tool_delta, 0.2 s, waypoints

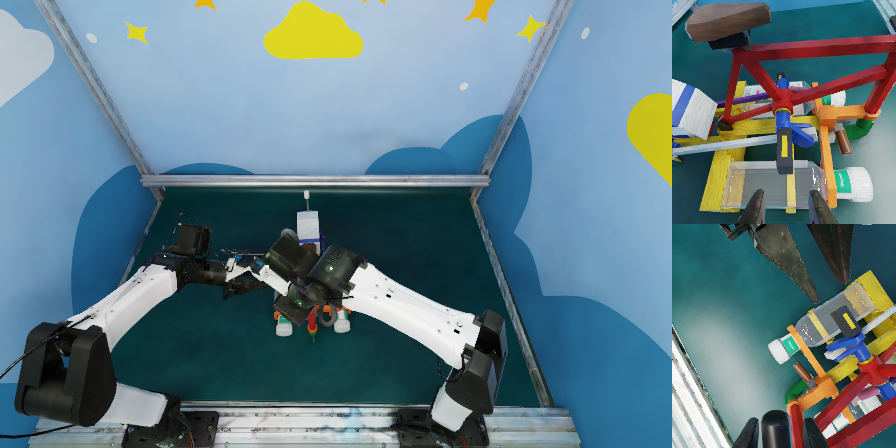R -97 650 304, -38 90 21, 49 0 87, 27. L -176 706 392, 86 49 13, 8 13 -99, 27. Camera 871, 0 78 63, 100 0 0

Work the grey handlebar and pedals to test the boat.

R510498463500507500499 L500500500500499500501
